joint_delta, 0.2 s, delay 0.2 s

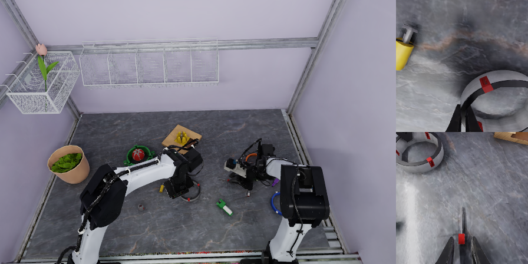R joints -4 104 53 -28 -45 -75, 332 -207 25, 19 69 -70, 97 -26 1, 22. L joints -48 123 93 -61 -1 -73, 274 8 23, 0 1 -100, 44 -90 -1, 7. Camera -106 -60 888, 63 -1 -78, -2 -100 -1

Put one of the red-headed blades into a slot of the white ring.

R503520503503506502501 L500500500500500500493
